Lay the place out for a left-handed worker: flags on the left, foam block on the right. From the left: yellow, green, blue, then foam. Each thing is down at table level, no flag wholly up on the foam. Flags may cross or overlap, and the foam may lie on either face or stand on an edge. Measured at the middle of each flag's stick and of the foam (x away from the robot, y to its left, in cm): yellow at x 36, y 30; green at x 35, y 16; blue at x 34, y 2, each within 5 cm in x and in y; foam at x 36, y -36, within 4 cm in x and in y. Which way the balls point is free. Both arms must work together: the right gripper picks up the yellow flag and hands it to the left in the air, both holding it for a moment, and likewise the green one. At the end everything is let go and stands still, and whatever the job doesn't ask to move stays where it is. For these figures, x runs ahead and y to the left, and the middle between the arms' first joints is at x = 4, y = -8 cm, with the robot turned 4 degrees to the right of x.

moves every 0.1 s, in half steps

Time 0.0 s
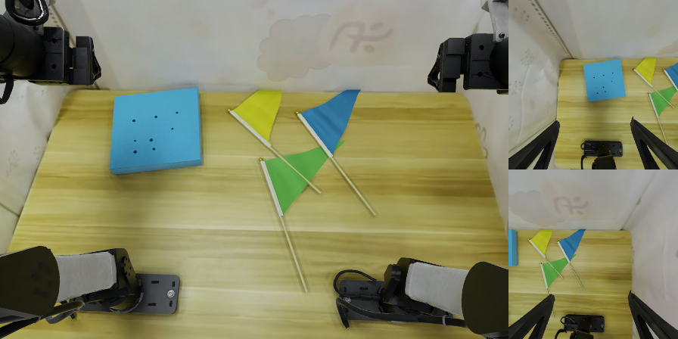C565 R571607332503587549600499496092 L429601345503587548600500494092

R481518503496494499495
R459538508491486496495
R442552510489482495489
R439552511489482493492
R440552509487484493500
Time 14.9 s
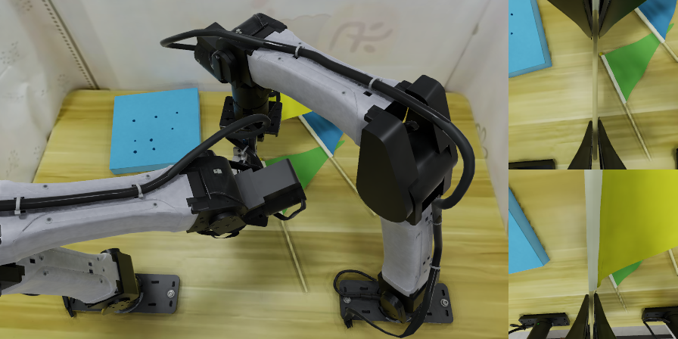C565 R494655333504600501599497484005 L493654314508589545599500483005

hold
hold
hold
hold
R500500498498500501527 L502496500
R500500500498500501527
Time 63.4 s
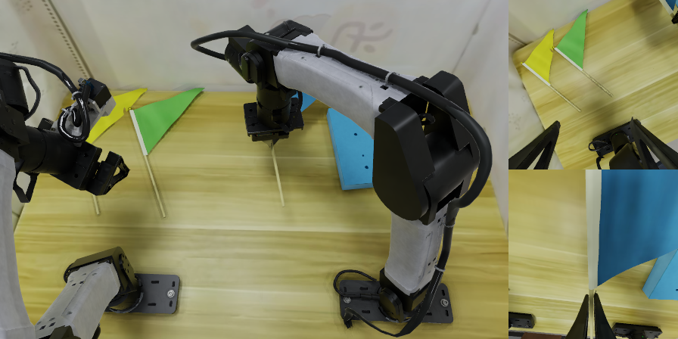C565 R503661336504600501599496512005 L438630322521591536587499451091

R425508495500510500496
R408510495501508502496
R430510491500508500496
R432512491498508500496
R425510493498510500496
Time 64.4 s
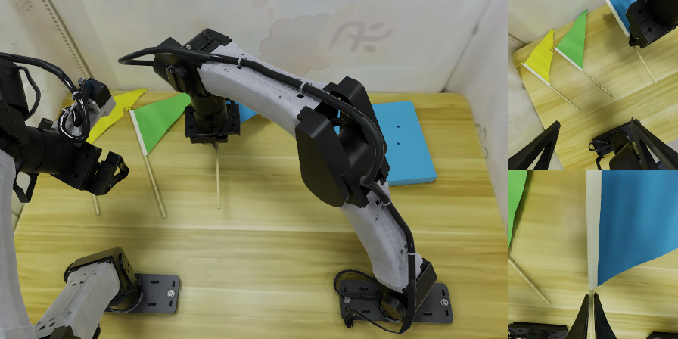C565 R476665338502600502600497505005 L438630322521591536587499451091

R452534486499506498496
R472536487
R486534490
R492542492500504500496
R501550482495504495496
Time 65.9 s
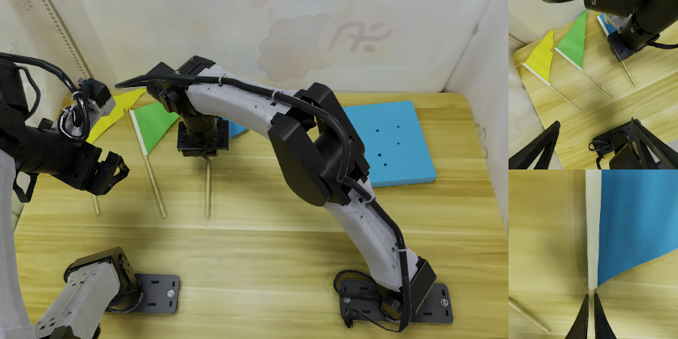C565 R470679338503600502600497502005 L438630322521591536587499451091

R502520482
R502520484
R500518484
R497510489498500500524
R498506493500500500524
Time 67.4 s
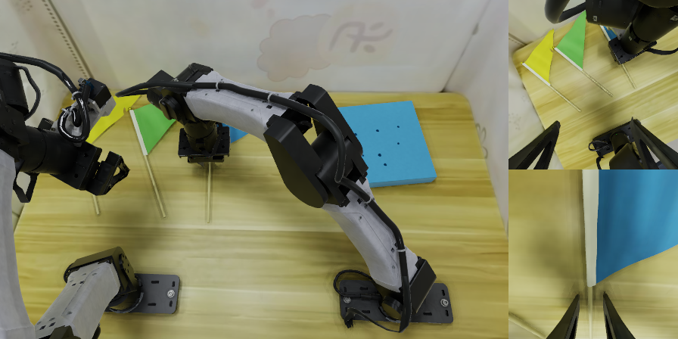C565 R471681335506600499600494502028 L438630322521591536587499451091

R497414503509500504500
R509390506519500507500
R543396503521500505512
R565398502523500506512
R578416503523500506506
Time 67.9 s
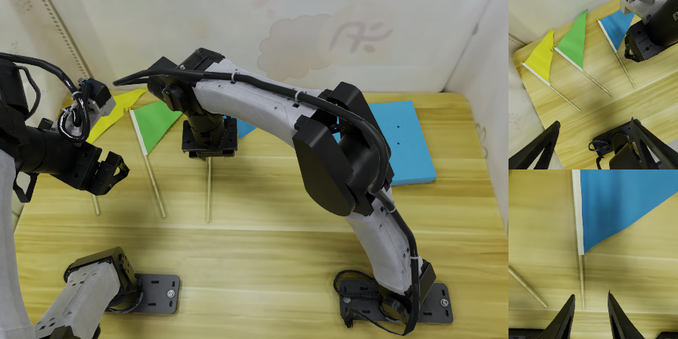C565 R475669332505600504600495502039 L438630322521591536587499451091

R560444509518500502500
R567454511516500500509
R576456511518498501509
R589446506520498501500
R566446515520498503500
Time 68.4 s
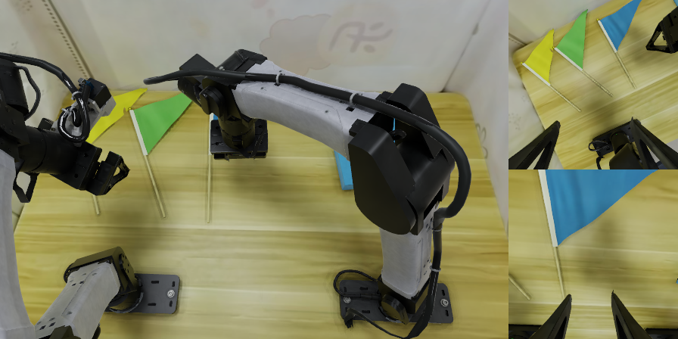C565 R490662330504599511600496501048 L438630322521591536587499451091

R564446514520498503509
R574454509518498501509
R590452504519498499500
R565452510518498501500
R565452510520496501509
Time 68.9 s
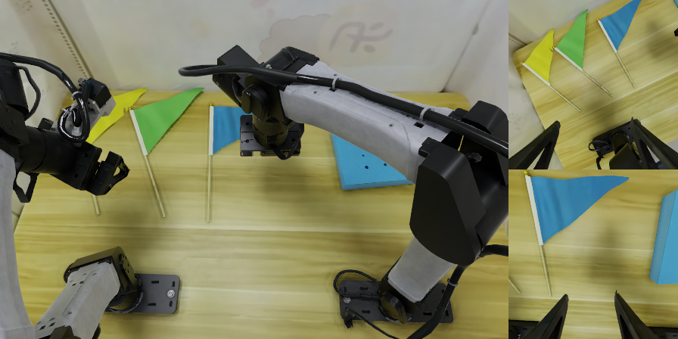C565 R503656329503598519600497500059 L438630322521591536587499451091

R575458507518496501509
R590454502519498499500
R566456507518498501500
R566458507519496499509
R576462503517496498509
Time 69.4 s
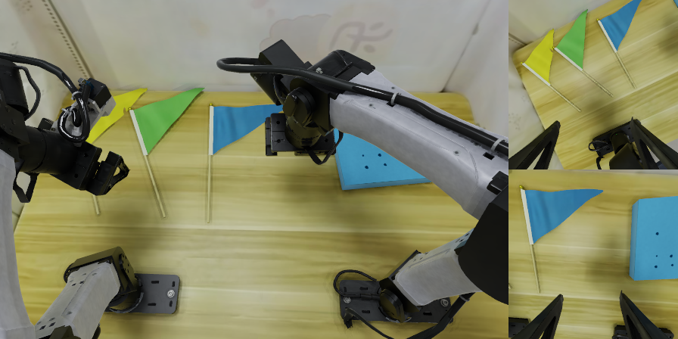C565 R516650328502597525600498500072 L438630322521591536587499451091

R591458500517498496500
R567460503517496498500
R566462500517496496509
R576466494514496495509
R586462495516496496505
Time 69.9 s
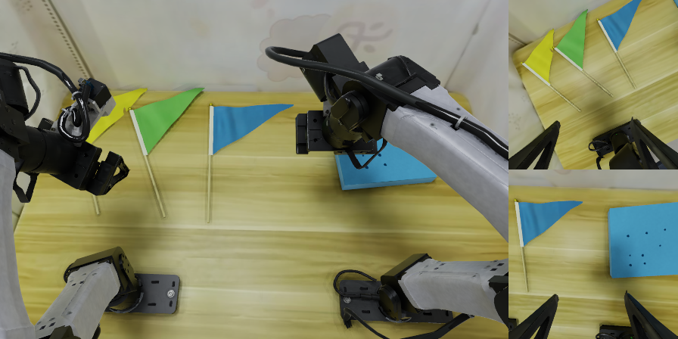C565 R530645327502594533600499498082 L438630322521591536587499451091

R569466497514496495500
R557472494511494497509
R550480492507494496509
R548480490507494498500
R539478491507494498500
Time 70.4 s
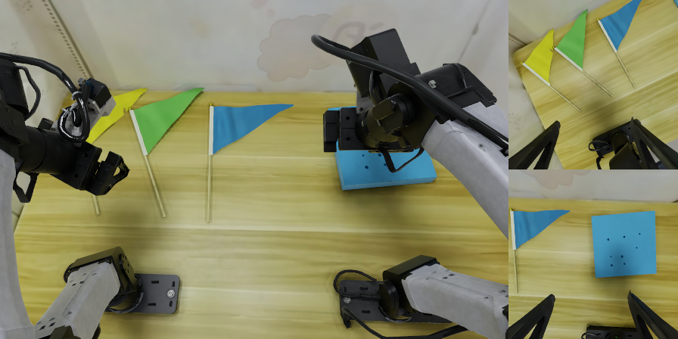C565 R540640327503592539600497498091 L438630322521591536587499451091

R533482492506494500500
R527486492504494499500
R524486494504494499500
R522486493504496499500
R522488493
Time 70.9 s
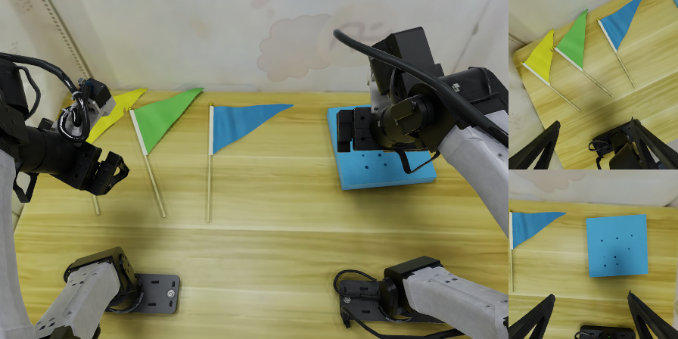C565 R545639326503591541600497499091 L438630322521591536587499451091

R523488491
R517490492
R512490495
R507492496
R507492496
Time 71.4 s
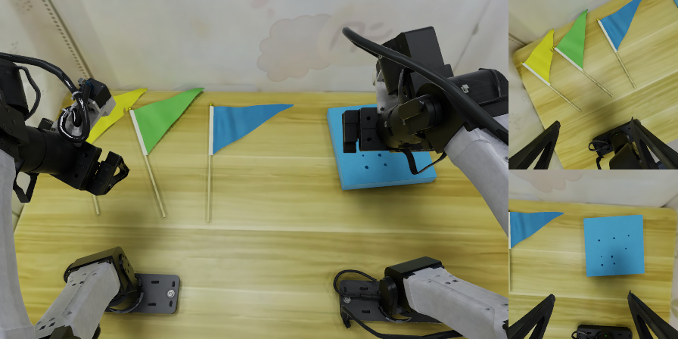C565 R547638326503591541600496500091 L438630322521591536587499451091

R507492496
R507492496
R505492497
R502494499
hold
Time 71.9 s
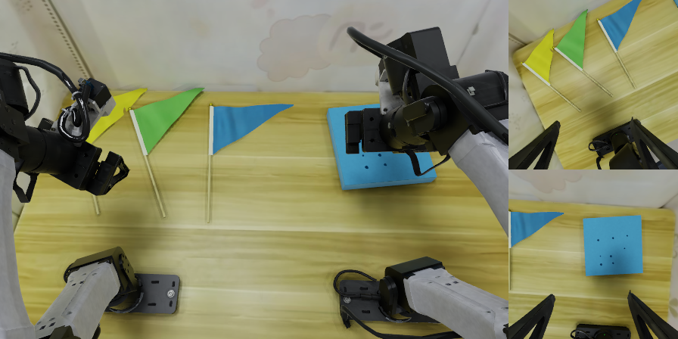C565 R547637325503591542600496500091 L438630322521591536587499451091

hold
hold
hold
hold
hold
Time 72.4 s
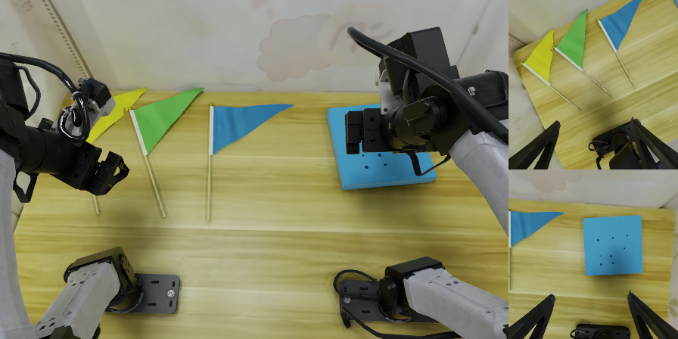C565 R548637325503591542600496501091 L438630322521591536587499451091

hold
hold
hold
hold
hold
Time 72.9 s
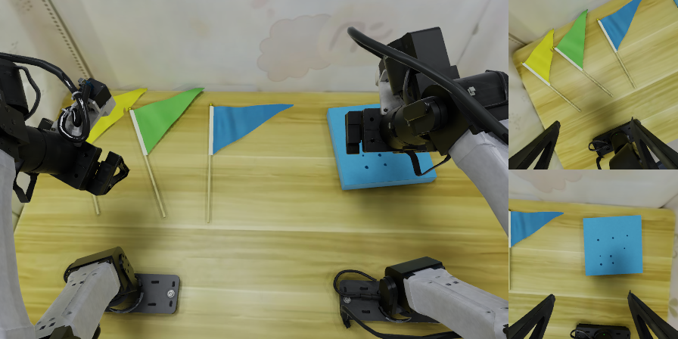C565 R548637325503591542600496501091 L438630322521591536587499451091

hold
hold
hold
hold
hold
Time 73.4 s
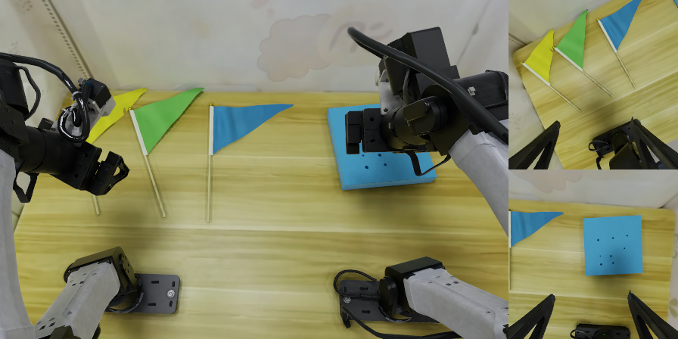C565 R548637325503591542600496501091 L438630322521591536587499451091

done
